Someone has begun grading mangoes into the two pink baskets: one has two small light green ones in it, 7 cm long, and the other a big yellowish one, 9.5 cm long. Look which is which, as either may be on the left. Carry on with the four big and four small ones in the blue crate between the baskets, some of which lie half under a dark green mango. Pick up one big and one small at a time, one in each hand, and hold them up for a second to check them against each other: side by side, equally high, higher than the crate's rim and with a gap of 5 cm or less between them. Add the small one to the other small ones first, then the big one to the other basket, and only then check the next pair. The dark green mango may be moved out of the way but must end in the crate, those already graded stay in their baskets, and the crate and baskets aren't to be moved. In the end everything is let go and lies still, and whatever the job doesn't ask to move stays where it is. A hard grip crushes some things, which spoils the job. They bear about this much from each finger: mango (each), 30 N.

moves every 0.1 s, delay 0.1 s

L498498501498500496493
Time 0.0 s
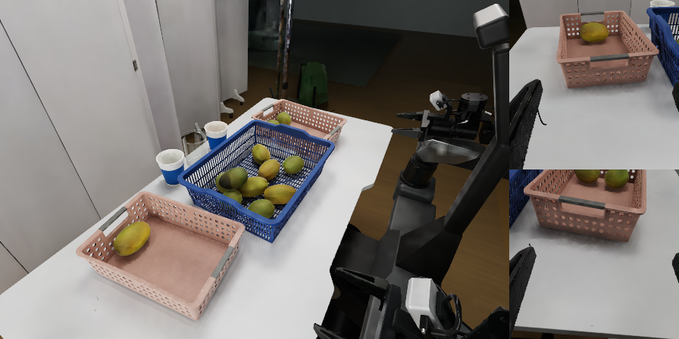C537 R607604444413513547547494588094 L525596301414498551551503586095

L496495502495500492493
L489488506490500484488
L483482509487499478491
L476479513486499477495
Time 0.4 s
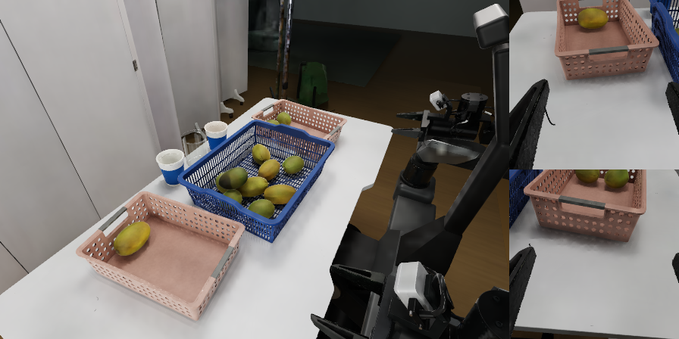C537 R607604444413513547547494588094 L522592303416519551553502585081

L472479515487499479500
L464479526486503481500
L458478537484508481500
L458483551483515484500
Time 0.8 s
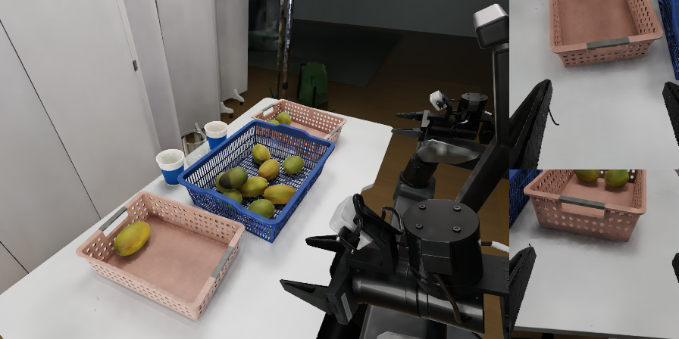C537 R607604444413513547547494588094 L510584312427549548557504582081

L461487559483519487500
L471494565485524491500
L476498569487526494500
L484505570488526495500
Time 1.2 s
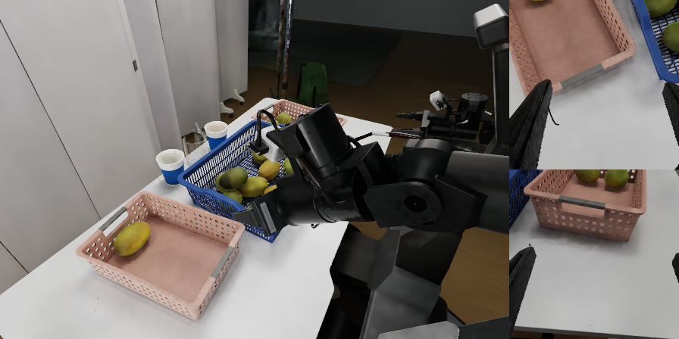C537 R607604444413513547547494588094 L498580336450567555580510559081

L488508572489526496500
L495513573491526497500
L498515572493525499500
L504520570493525499500
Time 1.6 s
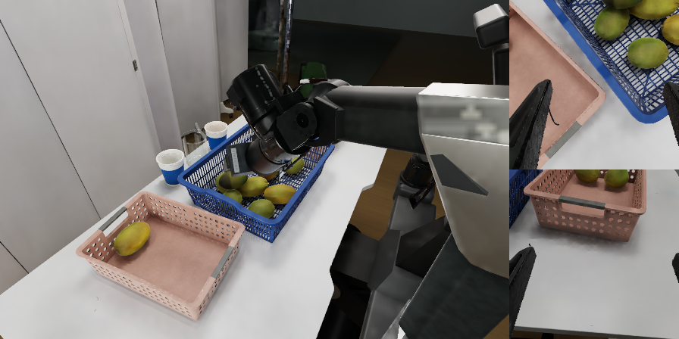C537 R607604444413513547547494588094 L495582360471574560594513530081

L508523569494524499500
L514527568495523500500
L517529566496523501500
L523531561497523501500
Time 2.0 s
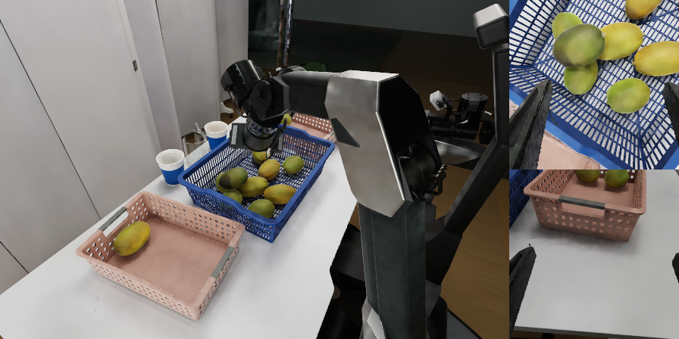C537 R607604444413513547547494588094 L500592389493579561599514493081

L525532557498522501500
L523528544499517501500
L519523533499513501500
L512515520499508500500
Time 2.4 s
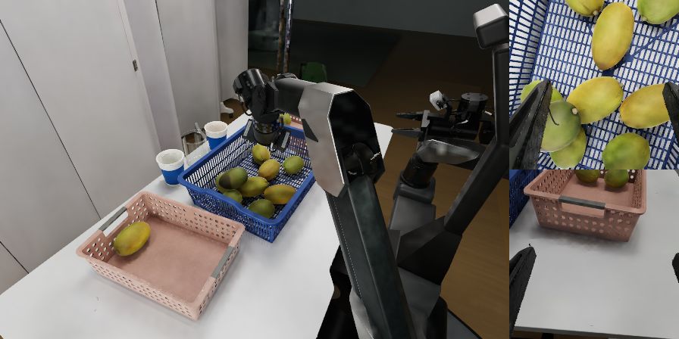C537 R607604444413513547547494588094 L509603407507580559594515469081

L508508513500505500500
L503504505
L501502502
hold
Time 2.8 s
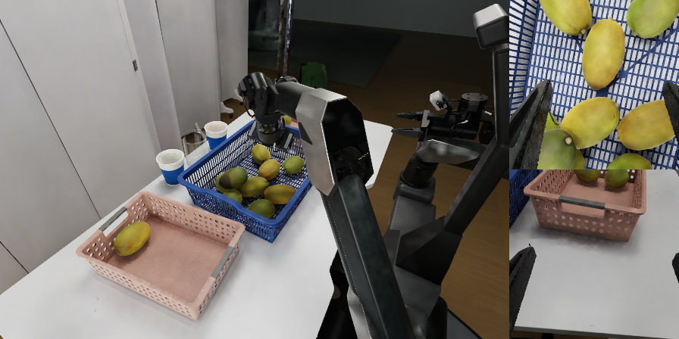C537 R607604444413513547547494588094 L511604410510580559592515465081

hold
hold
hold
hold
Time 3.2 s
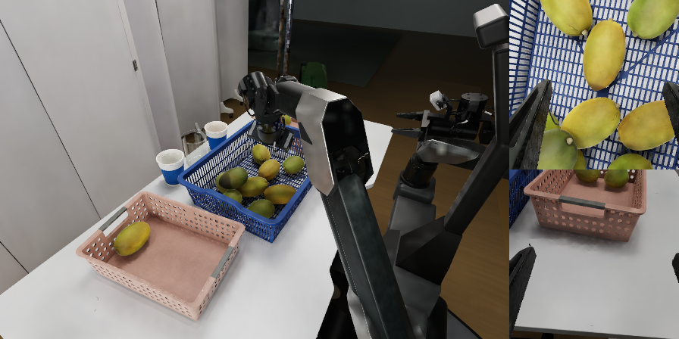C537 R607604444413513547547494588094 L511604411510580559592515465080

hold
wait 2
L499508503
L499516506
L498536514499501499500
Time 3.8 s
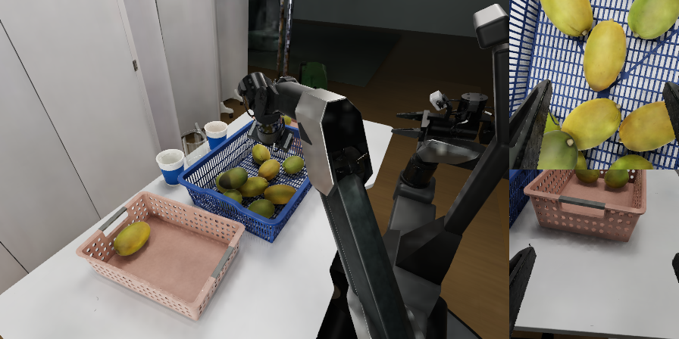C537 R607604444413513547547494588094 L511605411509580560592516465080

L499551519499502497500
R500499500498500496493 L500559519498502497500
R499499500496500493493 L502558516498501498500
R497495502492500485488 L503542513
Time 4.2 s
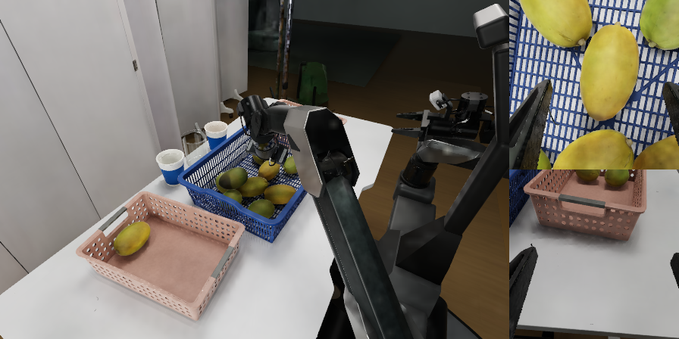C537 R607604444413518547547494588088 L510626419513580559592513462080

R496492503489500479492 L504531510
R489485506487500475500 L502518507500500499493
R484480509486500474500 L501513505500500499493
R474478512487498472500 L499507503500499500486
